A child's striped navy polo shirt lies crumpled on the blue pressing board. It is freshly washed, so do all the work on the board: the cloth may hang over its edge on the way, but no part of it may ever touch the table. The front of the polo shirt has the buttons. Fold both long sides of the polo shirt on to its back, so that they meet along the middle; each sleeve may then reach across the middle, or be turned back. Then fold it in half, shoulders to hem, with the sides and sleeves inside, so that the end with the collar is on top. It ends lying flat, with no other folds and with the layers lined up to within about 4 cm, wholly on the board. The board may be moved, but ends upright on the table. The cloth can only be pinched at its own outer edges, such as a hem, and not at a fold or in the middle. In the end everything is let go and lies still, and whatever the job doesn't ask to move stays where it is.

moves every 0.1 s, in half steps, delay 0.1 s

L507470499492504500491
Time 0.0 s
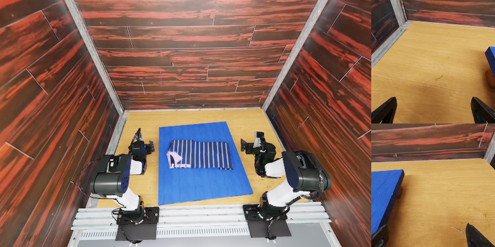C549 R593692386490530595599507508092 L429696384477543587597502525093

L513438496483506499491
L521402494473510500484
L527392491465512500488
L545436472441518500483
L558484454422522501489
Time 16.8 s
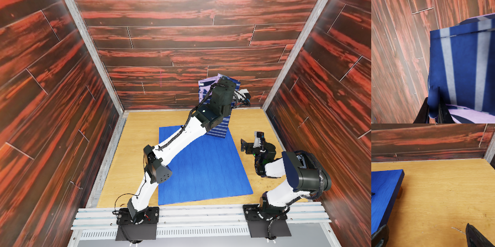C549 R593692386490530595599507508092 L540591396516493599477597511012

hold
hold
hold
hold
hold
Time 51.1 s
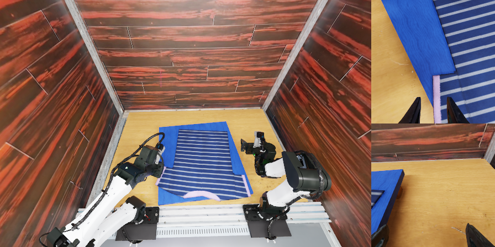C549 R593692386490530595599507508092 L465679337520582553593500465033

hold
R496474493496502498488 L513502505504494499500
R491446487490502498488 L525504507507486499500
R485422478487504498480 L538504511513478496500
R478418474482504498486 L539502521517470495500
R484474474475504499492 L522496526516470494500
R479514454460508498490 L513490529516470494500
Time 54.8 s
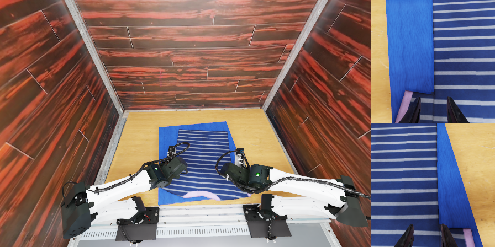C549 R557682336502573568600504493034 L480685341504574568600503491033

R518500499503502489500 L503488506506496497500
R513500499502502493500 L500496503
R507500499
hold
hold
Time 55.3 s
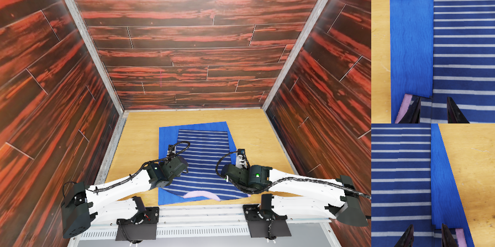C549 R560682336506572569600499492034 L481682342504571570600502493033

hold
hold
R495520513 L502522511
R492540524 L505540523
R491538522 L502542520
R485534525 L501548518
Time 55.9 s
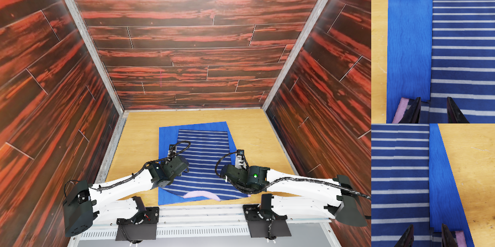C549 R561686337509572569600496491034 L482685344503571571600501494033

R478528526501496510500 L505542517497506500500
R479530525500496508500 L505544517497506500500
R481524520498496507500 L504536513496506501500
R478518518500494508500 L504530510497506500500
R482516516500496508500 L502526509497506500500
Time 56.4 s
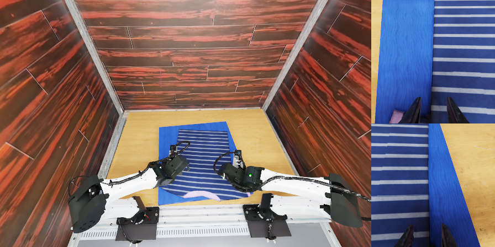C549 R560692341509571570600496491034 L482691348502571571600502495033

R485518514498496507500 L500530506497506500500
R485518514497496508500 L498530504496506501500
R485518511497496508500 L499532501496506501500
R486518508497496508500 L500532500496506501500
R486516505497496506500 L497530497494506503500
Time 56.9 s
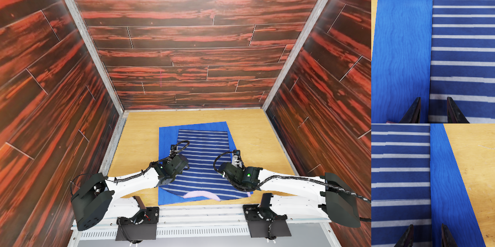C549 R560695343508571570600497491034 L483694350503570571600501494033

R486512505497496506500 L497524497496504501500
R488506505497498506500 L496518496496504501500
R489506502495498507500 L495518494496504501500
R489506502495498507500 L493518493494504503500
R489506502495498507500 L493518493494504503500
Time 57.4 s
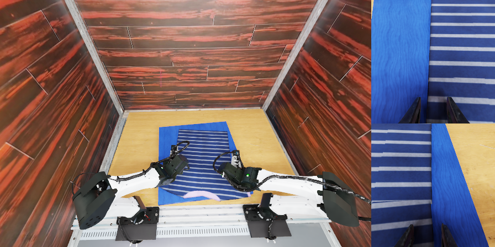C549 R560696343508571570600497492034 L483695351504570571600500494033

R489506502495498507500 L496514493496504504500
R490506501497496506500 L497510494
R490506498497496506500 L497510494
R492506497 L497508494
R493504498 L497508494
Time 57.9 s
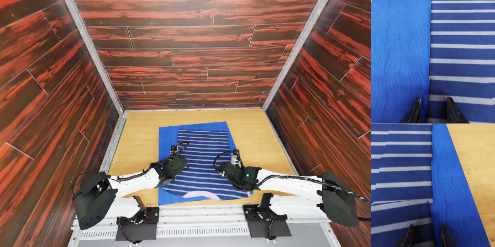C549 R559696344507571570600498492034 L483696351504570571600501493033

R494504497 L497508494
R494504497 L497508494
R494504497 L497508494
R494504497 L497508494
R494504497 L496508496
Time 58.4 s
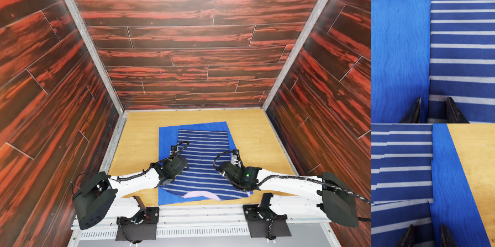C549 R559696344507571571600498492034 L483696351504570571600501493033

R496504496 L496506496
R497504497 L497506497
R497504497 L497506497
R497504497 L497506497
R497504497 L497506497
R497504497 L497506497
R497504497 L497506497
R497502497 L497506497
R497504497 L497506497
R497504497 L497506497
R499508496 L497510497
R499512496 L497516497
R500512497 L497514497
R500512497 L499514496
R500512497 L497512494
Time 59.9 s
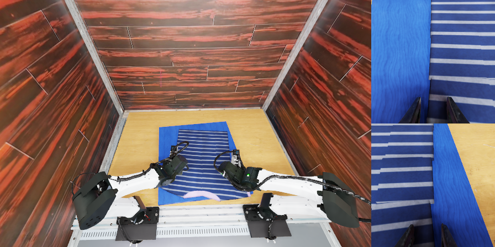C549 R559696344506570571600500492033 L483696351505569572600500493033

R499512496 L497512494
R500512494 L497512494
R500512494494498497500 L497514494494502503500
R502512493494498497500 L496514493494502503500
R502512493496498496500 L498514491494502503500
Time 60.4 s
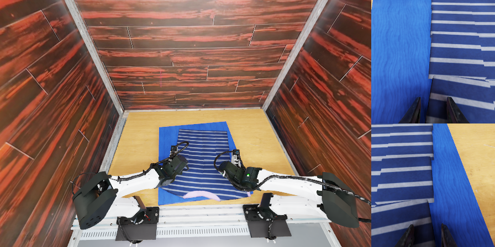C549 R559696345506570571600501491033 L483696351505569572600500493033

R502512493494498497500 L498514491494502503500
R502512493494498497500 L498514491493502504500
R502512493496498496500 L498514491493502504500
R502512493496498496500 L498514491493502504500
R502512493494498497500 L498514491493502504500
R503512492494498497500 L498514491493502504500
R503512492496498496500 L498514491493502504500
R503512492495498494466 L498514491493502504466
R503512492495498494466 L498514491493502504466
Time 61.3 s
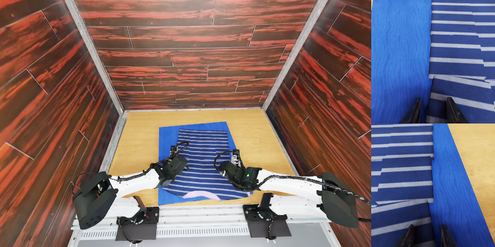C549 R558696345505570572600502492024 L483696351505569572600500493024

R509514492493500493486 L493516493493500504486
R510512491495500491489 L493516493493500504489
R510512491495500491489 L493514493493500504489
R512510489495500491489 L495514491493500504489
R512510489495500491490 L492514491493500504490
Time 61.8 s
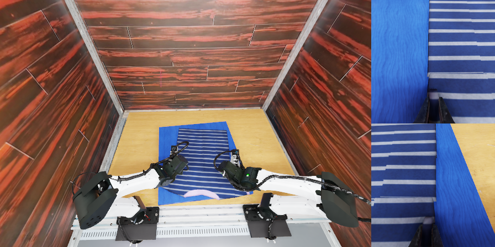C549 R557696345504570572600503492012 L483696351506569572600500493012

R513510491495500491490 L492514491493500504490
R513512491495500491490 L493514493493500504490
R510510491495500494490 L495514491493500504490
R510510491495500494490 L493514493493500504490
R510510491495500491490 L493514493493500504490
R510510491496500493490 L493514493493500504490
R510508491495500494490 L493514490493500504490
R509508492495500494490 L493514493493500504490
R509508492495500494490 L493514493493500504490
R509508492495500494490 L495514491493500504490
R509506492496500496490 L495514491493500504490
R509508492495500494490 L493514493493500504490
R509508492495500494490 L493514493493500504490
R509508492495500494490 L493514493493500504490
R509506492495500494490 L495514491493500504490
R509506492495500494490 L495514491493500504490
R509506492495500494490 L495514491493500504490
R498496515497490494490 L481502491493492504490
R487484536497482494490 L468492492493484504490
R474476554496476496490 L454484491493478504490
R462466571500472500490 L444474492496472504490
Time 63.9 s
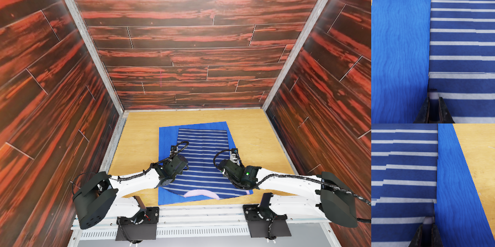C549 R558696347504571570600500495012 L482696351504570571600500495012

R455452555504476472490 L456466494497478503490
R458444534508480441490 L472458499501484501490
R461430520513488417490 L488450505504488499490
R475418517522494406490 L498442510507490496490
R484406521529500411490 L511436515510492491490
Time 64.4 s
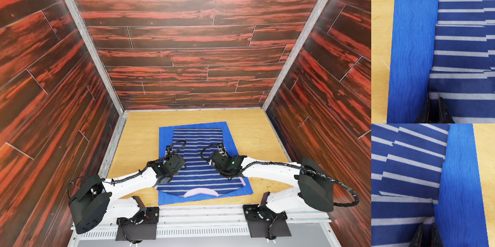C549 R550694351517575564594469512012 L475695348494575566600506503012

R483400523533502418490 L518432519513494485490
R483400523534502431490 L519436523518494478490
R481402523535500441490 L520442525520494471490
R474406522533498456490 L522444526520494465490
R469410523530494467490 L519450526520492463490
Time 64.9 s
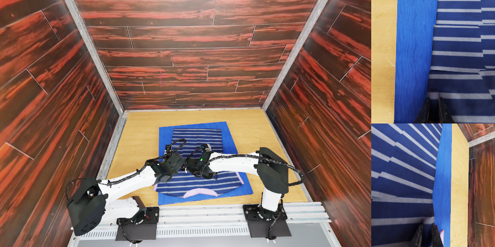C549 R544686350550557566567427513012 L474693347495577564600505503012

R464420523526490484490 L516454526520492460490
R461426522523488498490 L517454525520492457490
R455434522520486506490 L519452526522492456490
R449442525518486511490 L521450529522494453490
R445450523515484511490 L521450529522494450490
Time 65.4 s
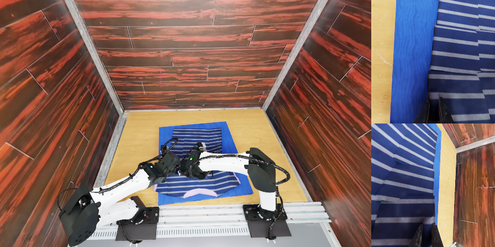C549 R539678349554551568559421513012 L474693346505577564599489505012

R442456523514484512490 L521448529522494447490
R440462520511484512490 L524446529523494446490
R438468519511486512490 L526444531522494444490
R436476519511488512490 L526442531524494443490
R434482517512488510490 L524440532524494443490
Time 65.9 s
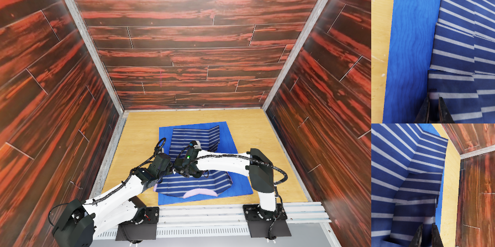C549 R531674350547554569562424517012 L473694346520574564594467508012

R437494517514490509490 L524440529523496446490
R440502517514492509490 L523440528523496449490
R444514519515496508490 L522442526523496454490
R448522521518498508490 L519442526523496457490
R461510520519500509490 L516442526521496467490
